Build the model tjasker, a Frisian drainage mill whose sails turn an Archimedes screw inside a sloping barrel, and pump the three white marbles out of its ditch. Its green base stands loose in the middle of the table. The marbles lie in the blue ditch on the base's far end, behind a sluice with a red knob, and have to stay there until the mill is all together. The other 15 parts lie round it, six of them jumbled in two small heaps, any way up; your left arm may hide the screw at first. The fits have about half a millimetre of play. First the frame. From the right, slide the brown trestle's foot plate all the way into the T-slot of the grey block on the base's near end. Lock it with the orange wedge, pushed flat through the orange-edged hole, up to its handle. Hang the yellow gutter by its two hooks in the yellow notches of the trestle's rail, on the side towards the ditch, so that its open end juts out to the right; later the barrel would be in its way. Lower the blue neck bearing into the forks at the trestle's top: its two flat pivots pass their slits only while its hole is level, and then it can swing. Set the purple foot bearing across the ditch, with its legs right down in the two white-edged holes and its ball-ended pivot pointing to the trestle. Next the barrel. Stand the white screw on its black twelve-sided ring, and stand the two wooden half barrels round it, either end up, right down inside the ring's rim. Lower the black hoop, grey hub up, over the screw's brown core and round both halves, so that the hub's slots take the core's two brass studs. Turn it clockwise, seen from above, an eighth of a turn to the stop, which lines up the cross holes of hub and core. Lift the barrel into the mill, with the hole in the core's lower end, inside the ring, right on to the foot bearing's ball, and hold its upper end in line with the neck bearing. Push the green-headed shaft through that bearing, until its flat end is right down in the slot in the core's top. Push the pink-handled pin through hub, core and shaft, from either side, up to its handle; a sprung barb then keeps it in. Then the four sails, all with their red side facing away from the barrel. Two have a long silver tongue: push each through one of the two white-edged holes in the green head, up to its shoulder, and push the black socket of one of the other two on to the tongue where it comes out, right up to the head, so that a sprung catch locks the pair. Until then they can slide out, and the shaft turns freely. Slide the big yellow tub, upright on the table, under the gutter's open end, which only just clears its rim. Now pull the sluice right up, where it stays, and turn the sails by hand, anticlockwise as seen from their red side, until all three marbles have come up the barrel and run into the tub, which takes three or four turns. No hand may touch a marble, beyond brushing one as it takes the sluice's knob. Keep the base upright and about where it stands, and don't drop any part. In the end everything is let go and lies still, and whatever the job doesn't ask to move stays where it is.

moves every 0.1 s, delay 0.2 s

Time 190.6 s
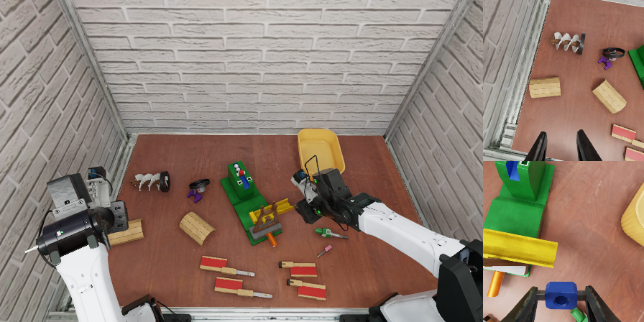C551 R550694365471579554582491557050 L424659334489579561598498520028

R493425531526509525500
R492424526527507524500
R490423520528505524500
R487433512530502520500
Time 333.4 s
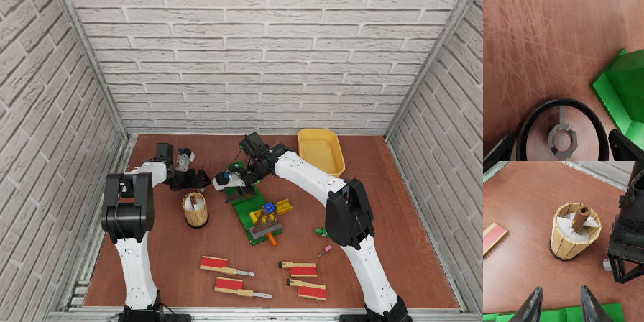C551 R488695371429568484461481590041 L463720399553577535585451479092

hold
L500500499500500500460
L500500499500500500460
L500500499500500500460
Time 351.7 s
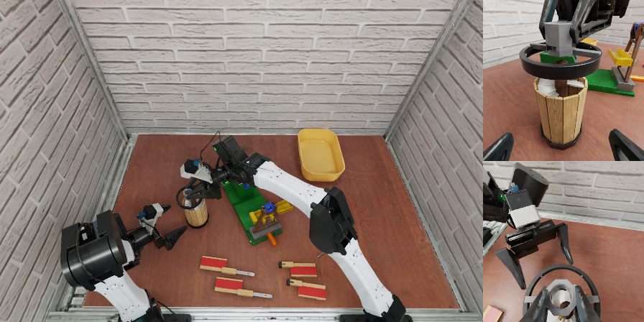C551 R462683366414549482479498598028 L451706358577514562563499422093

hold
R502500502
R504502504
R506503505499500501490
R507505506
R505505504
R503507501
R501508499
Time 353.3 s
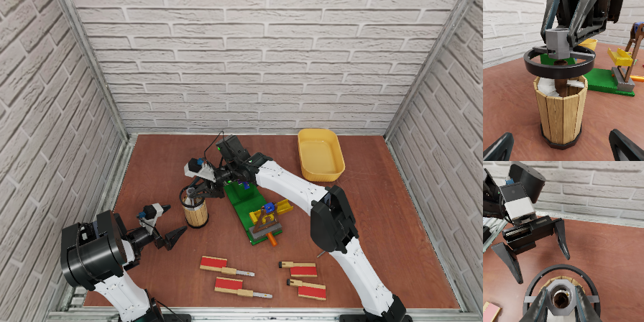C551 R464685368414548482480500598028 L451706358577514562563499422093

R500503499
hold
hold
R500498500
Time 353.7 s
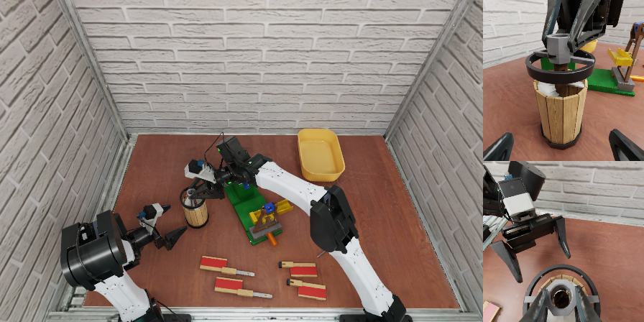C551 R464687368414548482479500598028 L451706358577514562563499422093

R500498499
hold
hold
R500498500
R500497500
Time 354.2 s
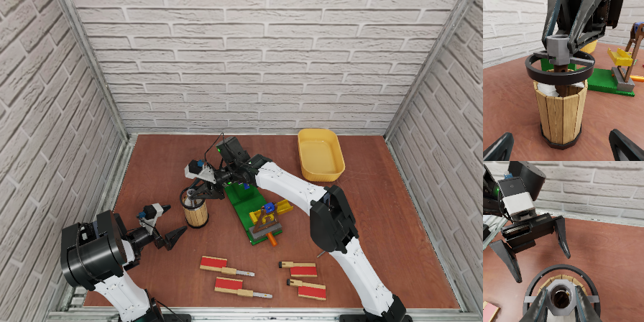C551 R464687368414548482479499598028 L451706358577514562563498422093

R500497500
R500497500
R500497500
R500497500
R500498500
R500497500
R500498500
R500498500
R500498500
R500498500
R500500500500499500490
R500502499
R500505499501498501490
R500510500
R500512500500498500490
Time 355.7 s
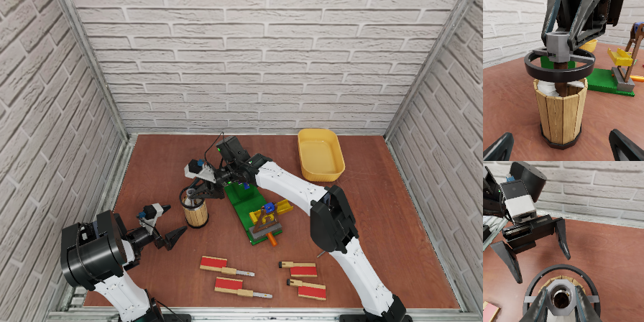C551 R463686368414547482479499598028 L451706358577514562563498422093

R501515500500498500490
R500517501
R501520501499498500490
R501520502
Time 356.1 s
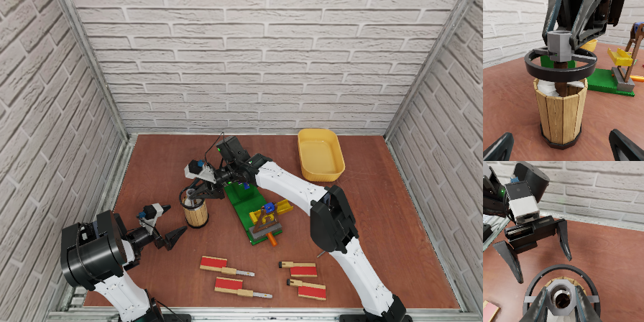C551 R463686367414547481477497597028 L451706358577514562563498422093

R501521502
R501521502
R501521502
R501522502498500498490
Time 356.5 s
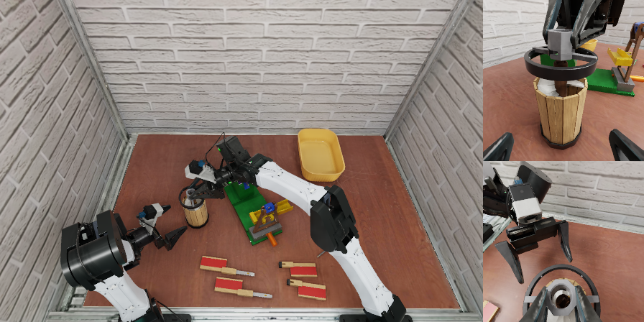C551 R463685367413546480475496597028 L451706358577514562563498422093

R501521502
R501520502
R500515502
R500509501
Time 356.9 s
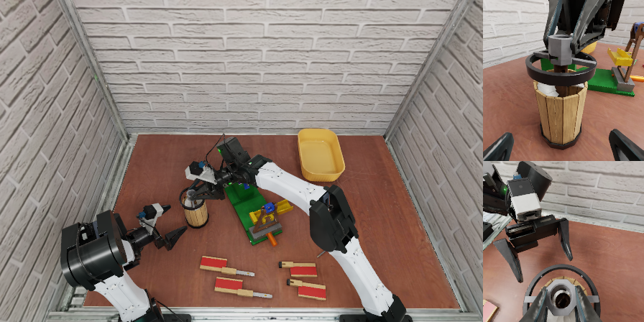C551 R464688368413546479475497597028 L451706358577514562563498422093

R500502500
R500497500
R500496500
R500496500
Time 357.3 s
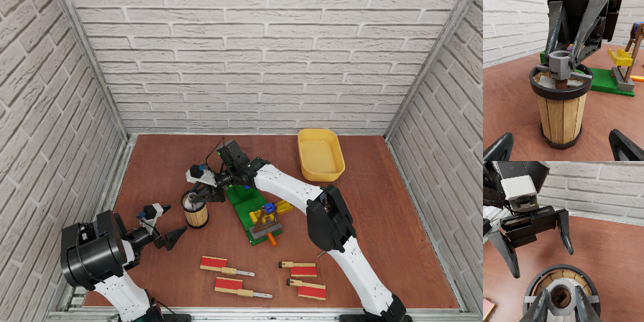C551 R464692368414547479475499597028 L451706358577514562563498422093

R500496500
R500497500
R500497500
R500497500
R500497500
R500497500
R500497500
R500497500
R500497500
R500497500
R500497500
R500497500
R500499500
R501500501500500502490
R501501501
R501502501
R501500501
R501501501
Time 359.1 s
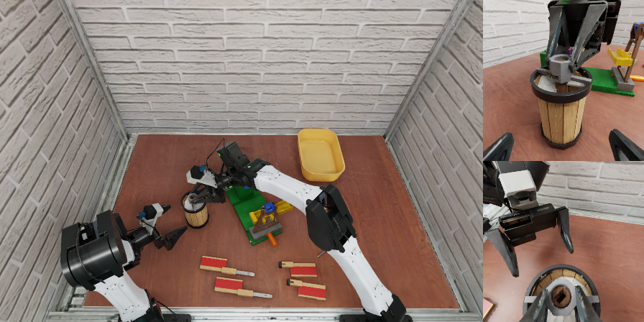C551 R464693368414547479475499597028 L451706358577514562563498422093

R501504501499501500490
R501504501
R502506500499501499490
R502509500498501498490
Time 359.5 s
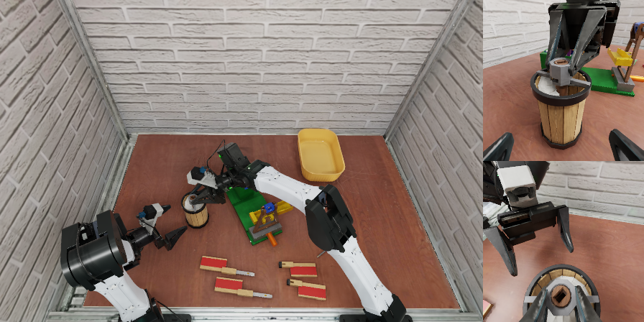C551 R464694368414546479475498597028 L451706358577514562563498422093

R503512500497502496490
R503512500497502496490
R504515500497502495490
R504518500496503494490
R505521500496503493490
R505522500495503493490
R506525500495503492490
R506528500495503491490
R507531499494504490490
R507532499494504490490
R508535499493504489490
R509538499493504488490
R509541499492505487490
R509542499492505487490
R510545498492505486490
R511548498491505485490
R512550498491505485490
R512551497490505484490
R513554497490505484490
R513557497490506483490
R514559497489506482490
R514561497489506482490
R500500500500500500490
hold
R501503500
R501504500
R501504500 L509502508
R501504500 L518504516
R501504501 L521504520501503501500
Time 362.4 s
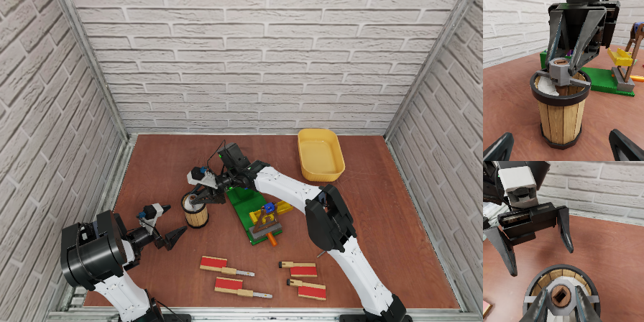C551 R464694368414545478475498597028 L451706358577514562563498422093

R501504500 L516499522503505502500
R501504500 L511494523505506502500
R501504500 L510494522505506502500
R501504500 L509498514502505501500
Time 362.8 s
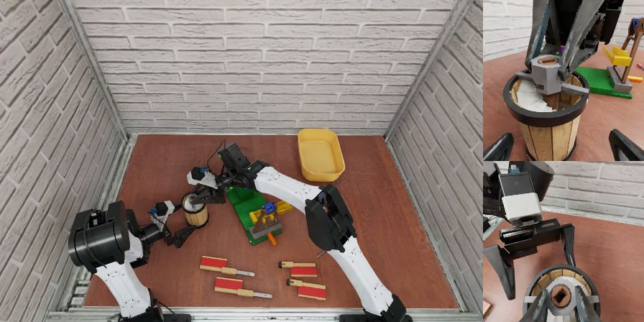C551 R464694368414545478475498597028 L458709362581515557558496418093

R501504500 L509500510501504500500
R501504500 L507500508500503500500
R501504501 L508501508500504500500
R501504500 L506498508501503500500
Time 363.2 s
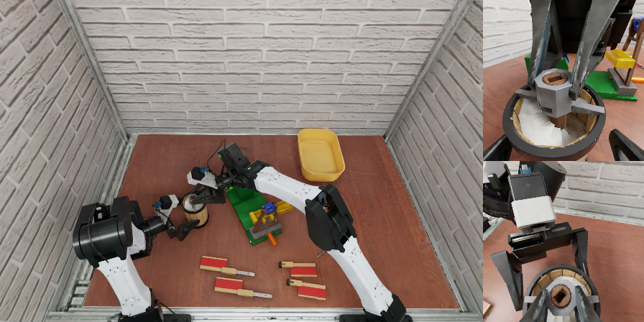C551 R464694368414545478475498597028 L461709366584514552553498415093

R501503500 L506499508501503500500
R501503500 L506500507
R501504500 L505499506
R501503500 L504498506
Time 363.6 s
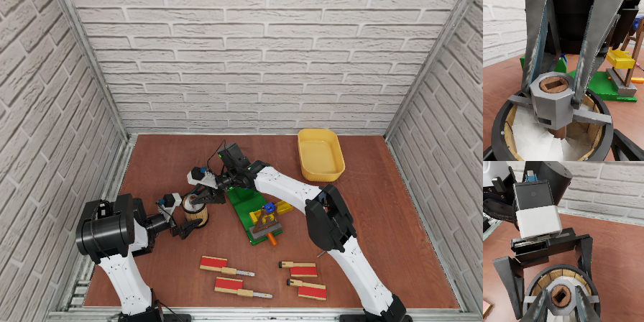C551 R464694368414545478475498597028 L463709367586514549550498413093

R501503500 L502497506
R501503500 L501497507
R501503500 L500497506
R500503500 L500496506
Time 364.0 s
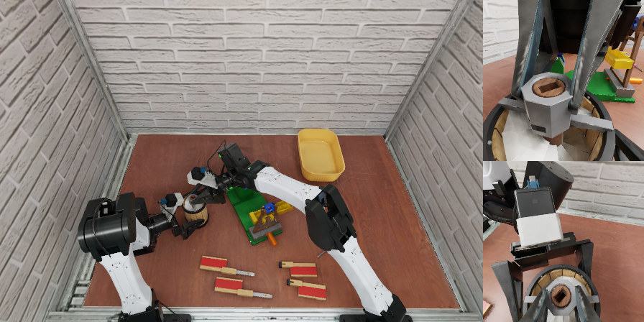C551 R464694368414545478475498597028 L465710367587514548549497413093

R500503500 L500496506503500501500
R500503500 L500496506
R500503500 L499497505
R500502500 L499498503
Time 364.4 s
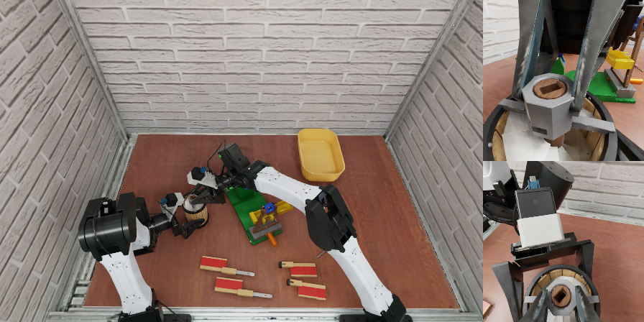C551 R464694368414545478475498597028 L465710368587514548549497413093

R500502500
R500502500
R500502500
R500502500
R500502500
hold
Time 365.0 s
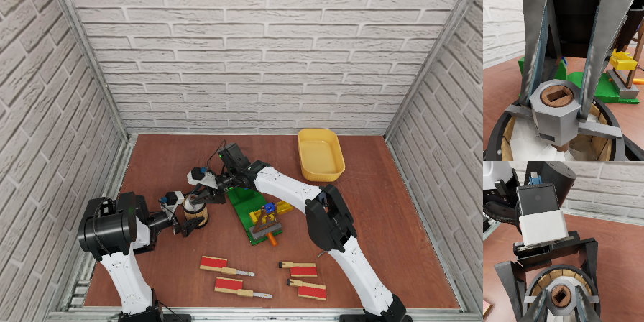C551 R464694368414545478475498597028 L465709369586514548549499413093

R500502500
hold
R500502500
hold
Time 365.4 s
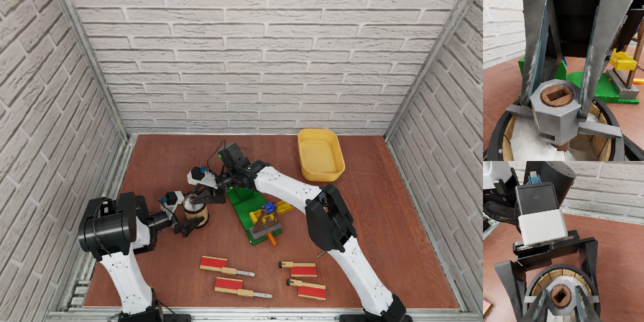C551 R464694368414546479475498597028 L465709369586514548549499413093

hold
hold
hold
R500502500
R500502500
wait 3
L500500500500500500460
L500500500500500500460
L501500500500500500460
L501500499500501500460
L501500499500501500460
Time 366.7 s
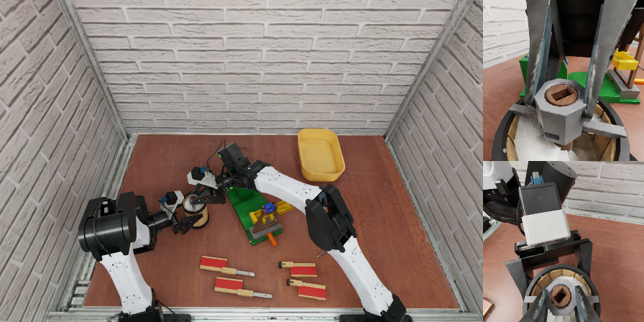C551 R464694368414546478475498597028 L465709369586514549549499413071

L501500499500501500460
hold
hold
hold
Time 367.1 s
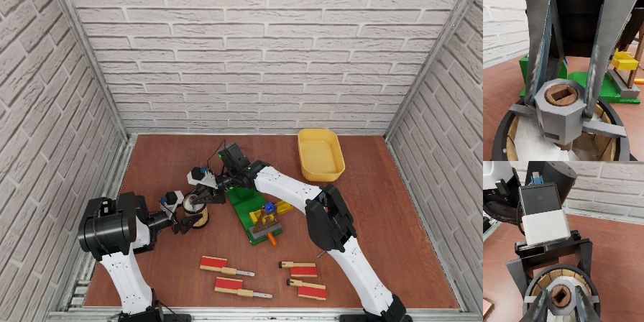C551 R464694368414546478475498597028 L465709369586514549549499413071

hold
R499502498500505499490
R499503497499510499490
R500503497499515498490
R500503500499519497490
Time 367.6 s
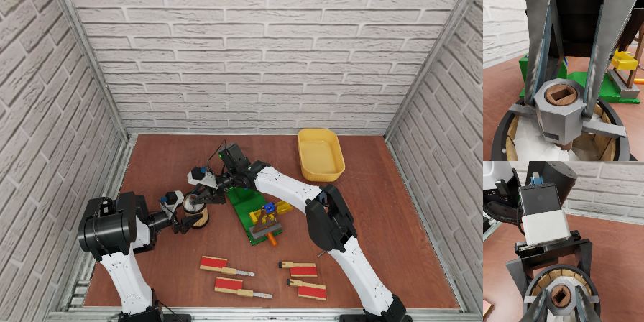C551 R464694368413545479476498597028 L465709369586514548549499413071

R500503500498520497490
R501503500498520497490
R501503500498521497490
R501503500498521497490
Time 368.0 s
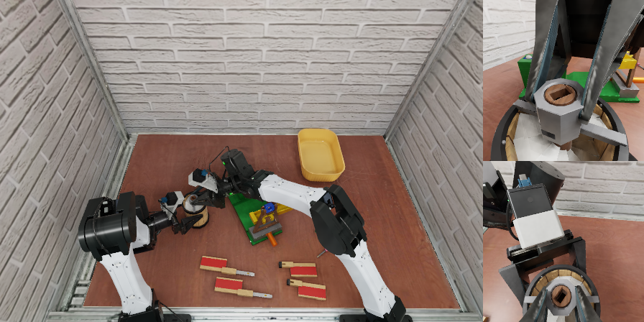C551 R464694367411545493491496600028 L465709369587514548548501412071

R502503500498521497490
R502503499498520497490
R503504499498520497490
R503504498498520497490
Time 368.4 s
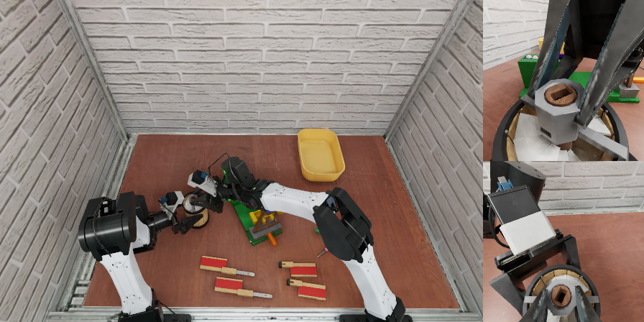C551 R464694368411545510510497599028 L465709369587514548548500412071

R503504497499520497490
R504504497499520497490
R504504496499520497490
R504504496499520497490
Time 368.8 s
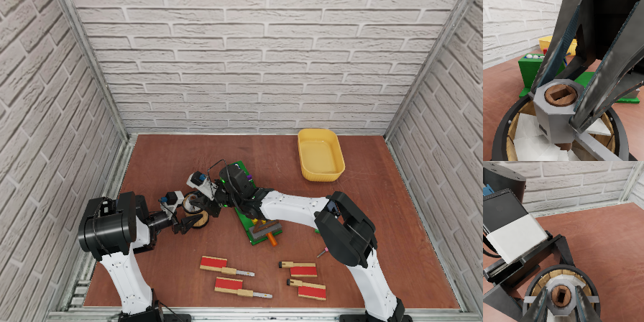C551 R464694368415545526528497596028 L465709369587514548549500413071

R505504495499519497490
R505504495499519497490
R505504495499519497490
R505504494499519497490
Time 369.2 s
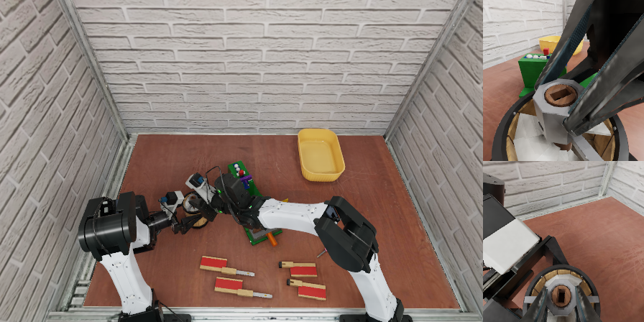C551 R464694368421545542546497589028 L465709369587514548549500413071

R505504494499518497490
R505504493499519497490
R505504494498516497490
R506504496498513498490
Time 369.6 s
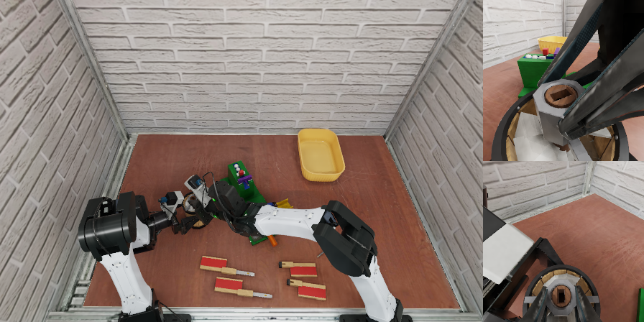C551 R464694367429545553558495581028 L465709368587514547548499412071

R506504497497510498490 L499500503
R505505497497509499490 L499500504
R505504498497508499490 L499501504500497501490
R505504498497508499490 L499500504500497501490
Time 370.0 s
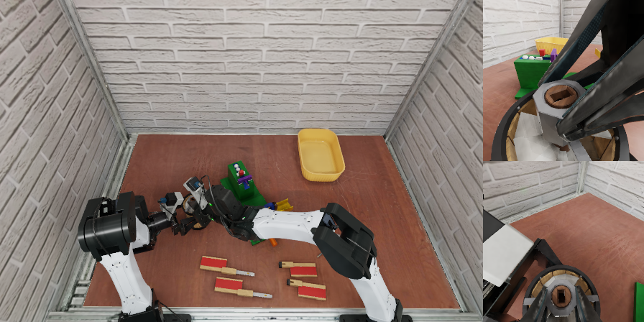C551 R464694367432546558562494578028 L465709368588513546546498411071

R505504498497508499490 L499500504500497501490
R505505498497508499490 L499501504500497501490
R505504500498505499490 L499501504500497501490
R505504503498502499490 L499501504500497501490
R504504503498499499490 L499500504500497501490
R502504503499497499490 L499501504500497501490
R501504501499497499490 L499501504500497501490
R501504500499497498490 L499500504
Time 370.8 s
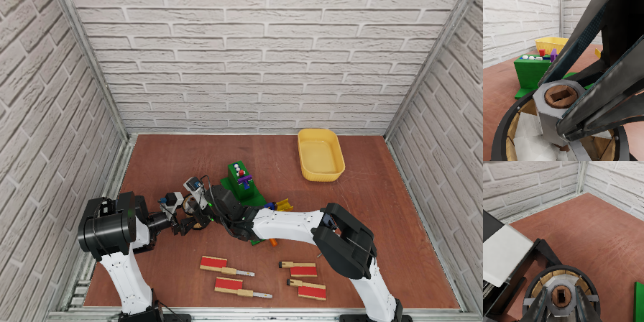C551 R464694367432546557562494578028 L465709368588513546546498411071

R501504500 L499500503
R501504499 L499500503
R500504499 L499500502
R500504499 L499500502
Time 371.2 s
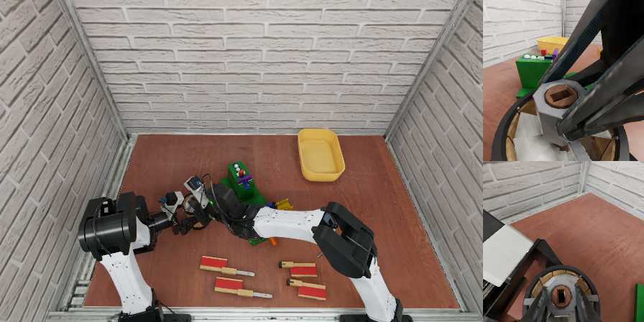C551 R464694367431546556561495579028 L465709368587513547548498412071

R500504498 L499500502
R500504498 L499500502
R500504499 L499500502
R500504499 L499500502
R500504499 L499500502
R500503498 L499500502
R500504498
R500504498
R500504498
R500504498
R500503498
R500504498
R500504498
R500504498
R500504499
R500504498
R500503498
R501504498
R501504499
R501503499500500499519
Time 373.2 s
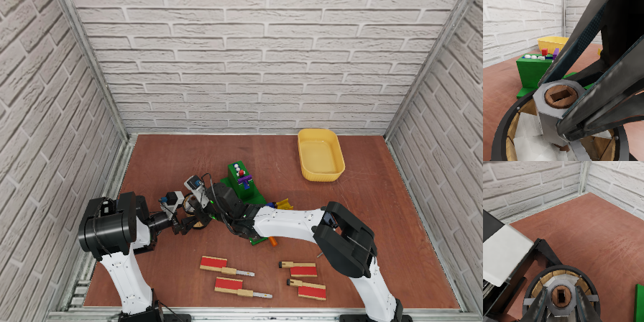C551 R464694367431546556560495579028 L465709368587514547548498412071

R501503499500500499519
R501502500500500499517
R499498498 L500500498
R498498497 L500500497
R498498498 L500500497
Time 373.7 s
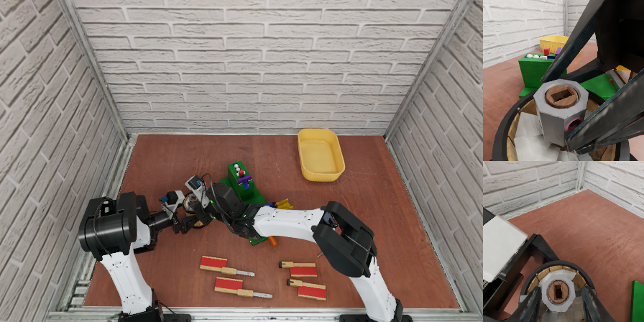C551 R465695368433548556561494579044 L465709369586514549549499413071

R498498498 L501500497
R498498498 L501500497
R499498498 L501500497
R499498498 L501500497
R499498498 L501500498
R499498498 L501500498
R499498498 L501500498
R499498498 L501500498
R499499499 L501500498
R499499498 L501500498
R499499499 L501500498
R499499499
R499499499
R499498499
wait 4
R502496494
R505494489
R512489484499499501500
R518486481
R525474490496503502500
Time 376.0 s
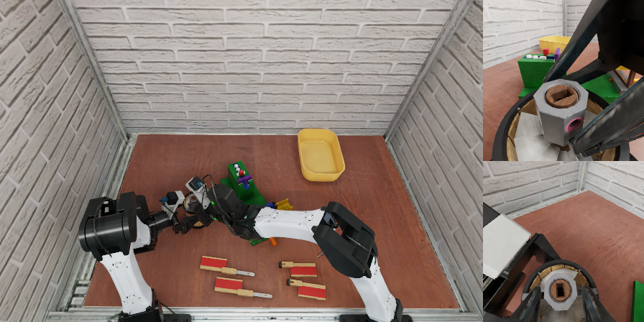C551 R466696366432547556561494579044 L465709369587514548549500413071

R530468498494506503500
R533460512490511505500
R534450524488515508500
R527444530492515511500
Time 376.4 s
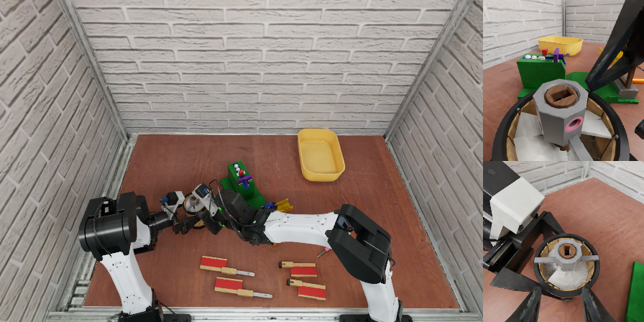C551 R473697360434555551559496581044 L465709369587514548548499412071

R527436534492517513500 L499500500500500500519
R526431532492518514500 L500500500500500500519
R518435526495515514500 L500500500500500500517
R513438523499512513500
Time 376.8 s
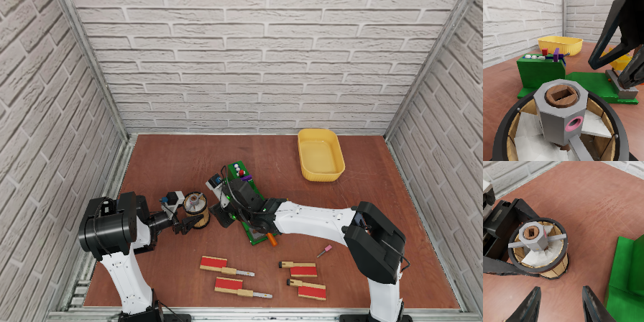C551 R483695364442565549568506573044 L465709369587514548548499412080

R518440522497514513500
R527438525494517513500
R523438525498516514500
R517439523502513514500
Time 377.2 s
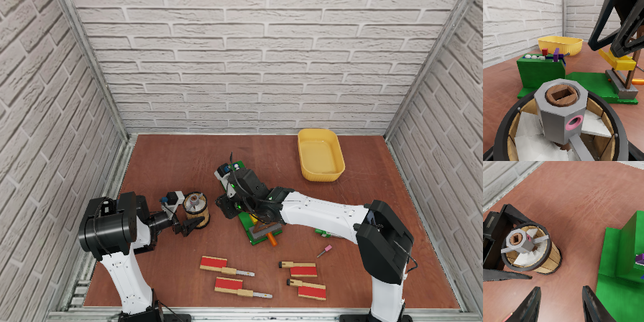C551 R489691366446570547575514565044 L465709369587514548548499412088

R519445521500514514500
R527449522496518513500
R535451525493522514500
R540452528492524515500
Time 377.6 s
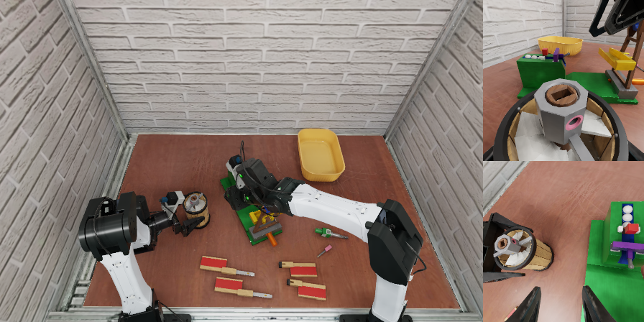C551 R496688369450573546581521555044 L465709369587514548548499412088

R540456525492525515500 L498501501501500499500
R538461522492524514500 L497501502502500498500
R537465519493525514500 L498501502503500497500
R537466518493525514500 L499498502504500496500
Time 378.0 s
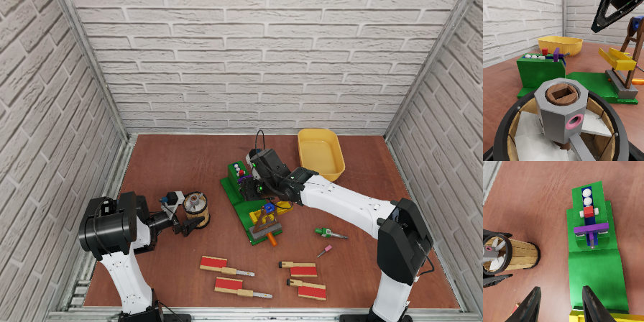C551 R509687373457579543589531534044 L465710368587514548548498412088

R537468516493525513500 L500495502505501497500
R538471514493525512500 L500493503506501497500
R539475512493525511500 L499492503506501498500
R539476510493526511500 L499493503505500498500
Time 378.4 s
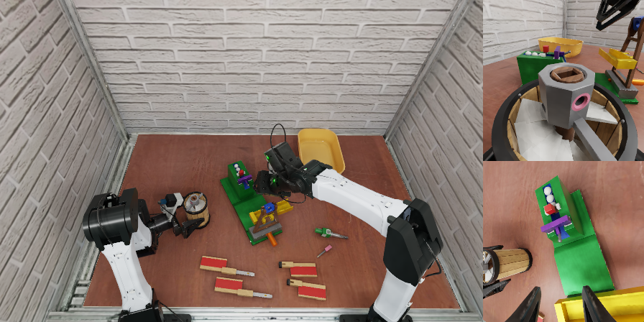C551 R520687375461583539592538509044 L465711369587510548548496412088

R538476509493526511500 L499493503505500499500
R537475508494526511500 L499493503504500500500
R536475507494526510500 L499495502
R536476506494526509500 L499498502
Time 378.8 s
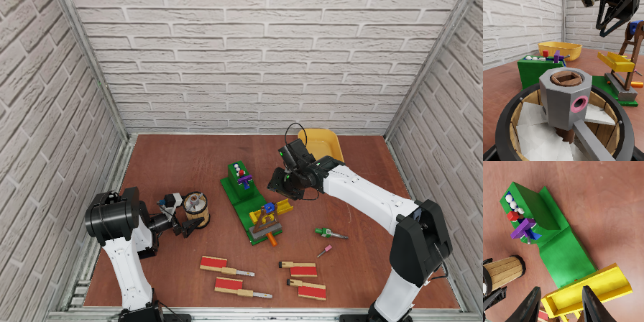C551 R531689374466588534590541483044 L465710369588507547548497412088

R535477505494526509500 L499498502
R535478504495527509500 L499499502
R535478502495527508500 L499499502
R534477501495527508500
